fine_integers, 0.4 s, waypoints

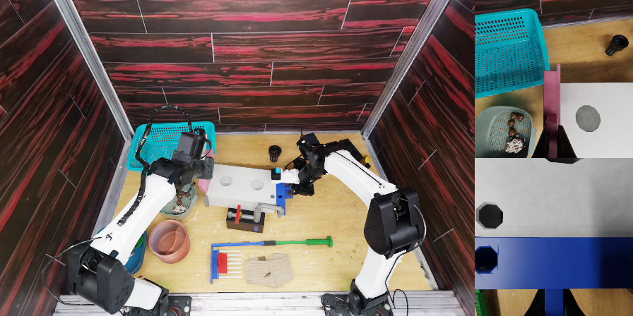R 345 -135 119, 4 35 -94, 100 -9 1, 12. L 379 167 237, 68 -14 -72, -17 -98 2, 10. Camera -117 52 882, 63 0 -78, -1 -100 -1
34509,-13519,11867,-21241,-19489,-3898,1182,37937,16671,23659,28291,-2364,11331,994

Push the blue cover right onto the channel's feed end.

34827,-11419,11381,-21026,-17872,-5629,0,38155,15995,22989,28720,-2414,11159,0
